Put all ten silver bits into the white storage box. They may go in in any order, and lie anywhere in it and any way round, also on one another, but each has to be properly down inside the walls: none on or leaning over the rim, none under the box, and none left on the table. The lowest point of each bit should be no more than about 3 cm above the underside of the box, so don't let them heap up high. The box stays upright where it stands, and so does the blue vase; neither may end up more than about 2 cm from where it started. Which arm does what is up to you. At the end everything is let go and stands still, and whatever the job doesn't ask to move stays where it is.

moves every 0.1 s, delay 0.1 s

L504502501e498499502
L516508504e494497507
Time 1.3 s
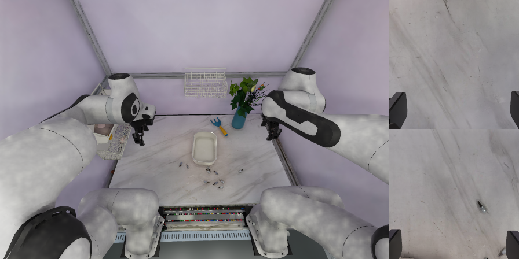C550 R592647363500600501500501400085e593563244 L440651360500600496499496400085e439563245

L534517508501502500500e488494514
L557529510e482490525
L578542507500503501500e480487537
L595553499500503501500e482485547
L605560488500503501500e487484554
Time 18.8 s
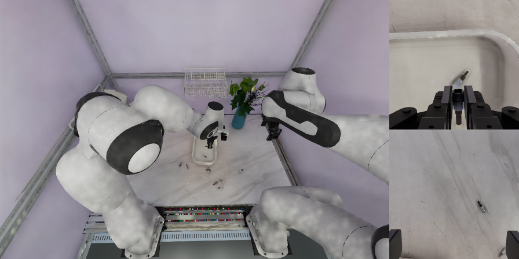C550 R592647363500600501500501400085e593563244 L524696376499600502494502400010e464563302

L503561525497490499490
L505553518498494499490
L506539512498497498490
L507528508498498498490
L507515505498499497490
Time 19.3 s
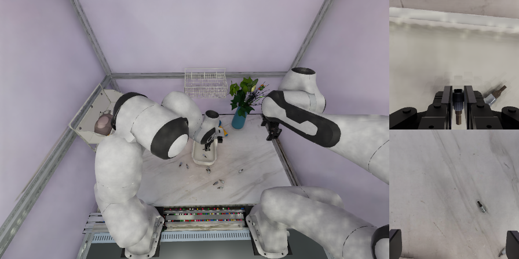C550 R592647363500600501500501400085e593563244 L523717383497600501502501400010e475572314

L508507503498500497490
L507501502498500497490
L506500501498500497490
L505500501498500497490
L505500500498500497490
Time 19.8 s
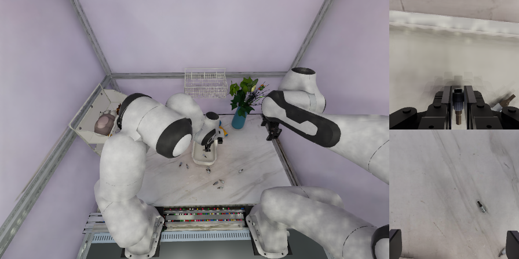C550 R592647363500600501500501400085e593563244 L524717383498600501502501400010e476574315

L504500500
L502501500
hold
hold
hold
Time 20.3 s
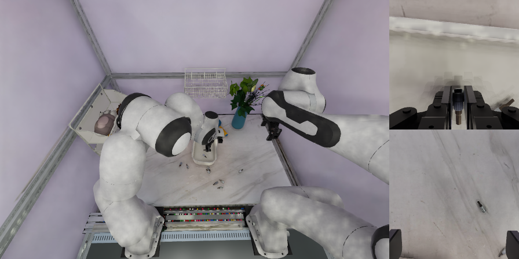C550 R592647363500600501500501400085e593563244 L525718383500600500502500400010e476574316

hold
hold
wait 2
L500499500500500500514
L500499500500500500514
L496488498500500500514
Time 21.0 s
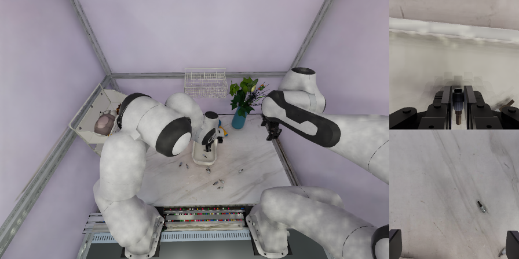C550 R592647363500600501500501400085e593563244 L525718383500600500502500400019e475574316

L493477496500500500505
L477459488500496500500
L461444479500492500500
L442437466500481499509
L429436456501471498509
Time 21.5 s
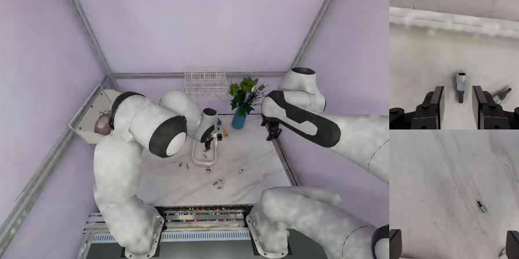C550 R592647363500600501500501400085e593563244 L520708384502600501508501400027e468569310

L421444447501463497507
L418453441501459496500
L417471438501456495500
L417484437502455495500
L427509444503459495500
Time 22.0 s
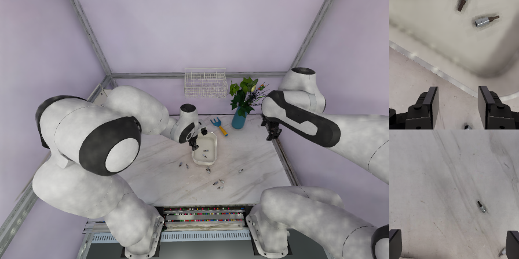C550 R592647363500600501500501400085e593563244 L493694371505600504556501417034e448557294

L438529450504464495500
L458541461503474496500
L473547471502482498500
L487540481501490499500
L495535489500494500500
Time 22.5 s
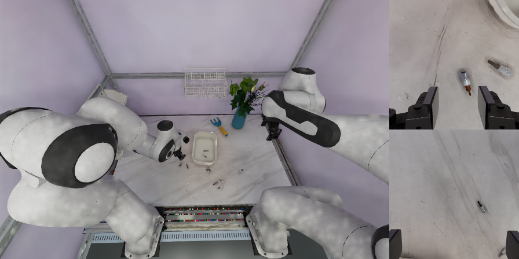C550 R592647363500600501500501400085e593563244 L477705359508599510579500439034e441556289

L499524493
L500515495
L500507497
L500503498
L500501498
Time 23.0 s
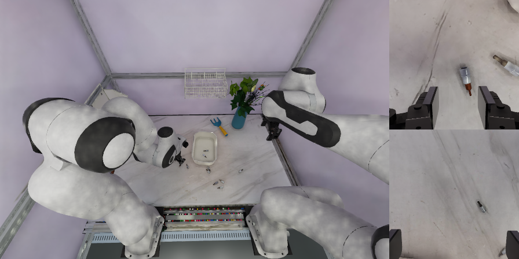C550 R592647363500600501500501400085e593563244 L476710358507599510581500441034e447557295

L500501497
L500502497
L500502497
L499501497
L499501498
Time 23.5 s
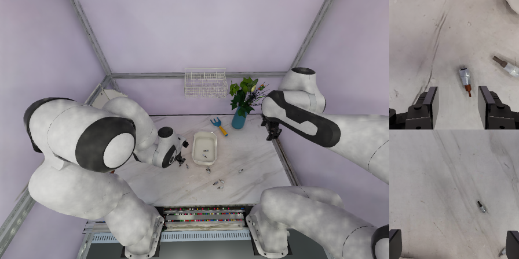C550 R592647363500600501500501400085e593563244 L477711358507599510581500441034e447557295

L499500498
hold
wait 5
L504505501
L507511501
L509519502
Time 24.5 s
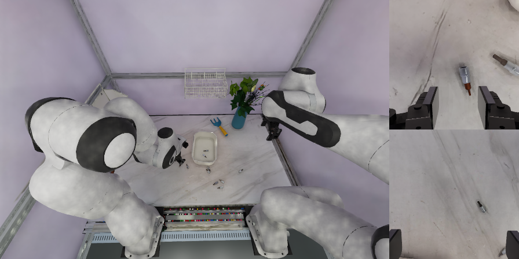C550 R592647363500600501500501400085e593563244 L477711358508599510581499442034e449558296

L509526503
L509527505
L508527508
L506523510
L506519510
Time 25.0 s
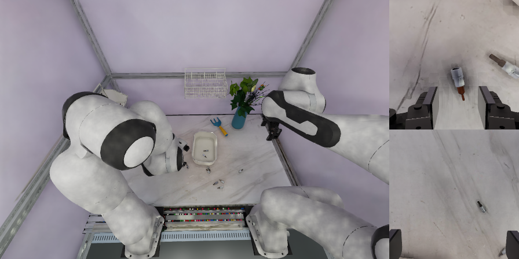C550 R592647363500600501500501400085e593563244 L478718357507599510581501441034e458561302

L506513509
L507508508
L507505507
L508503506
L507503506
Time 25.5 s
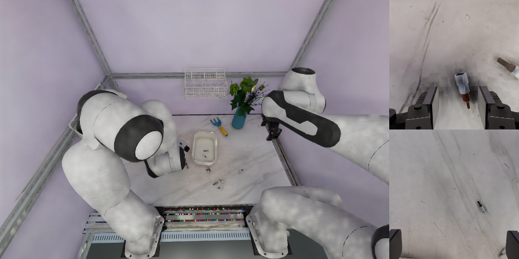C550 R592647363500600501500501400085e593563244 L478720357506599510581501441034e460563306

L507503506
L506503505
L504503503
L502502501
hold
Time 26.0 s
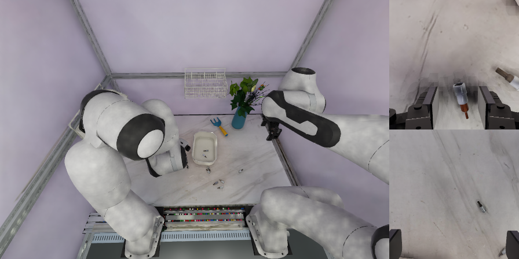C550 R592647363500600501500501400085e593563244 L479721359507599510581500441034e461564307

hold
hold
hold
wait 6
L500499499500500500466
L500499499500500500466
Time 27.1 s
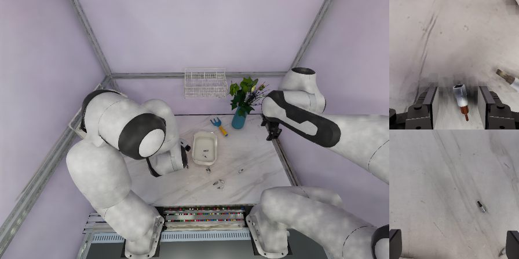C550 R592647363500600501500501400085e593563244 L480721359507599509581500441030e461564308

L499499500500500500470
L498500500500500500480
L498487500500500500489
L499473500500500500489
L508448504500505501489
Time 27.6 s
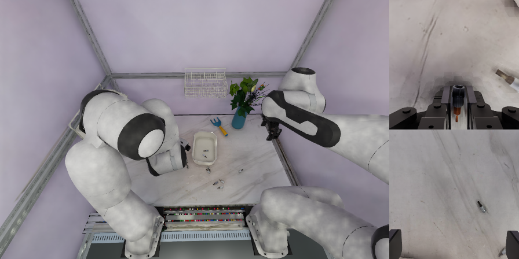C550 R592647363500600501500501400085e593563244 L478720360506599509580501440011e458562305

L518427505499508500490
L532415512498514501490e421477439
L540405522498518502490e431483445
L550407537498521504490e457490464
L558417548499523504490
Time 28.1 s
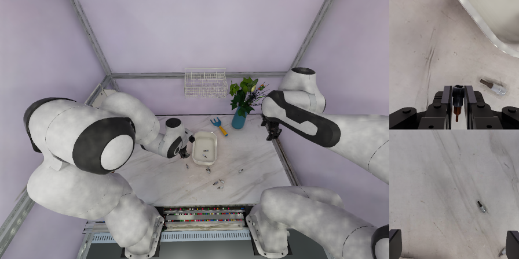C550 R592647363500600501500501400085e593563244 L488697367506600505569499427011e447557294

L564452553499523505490
L566484556498524507490
L557530550497522508490
L547564544496521508490
L532584532497516508490
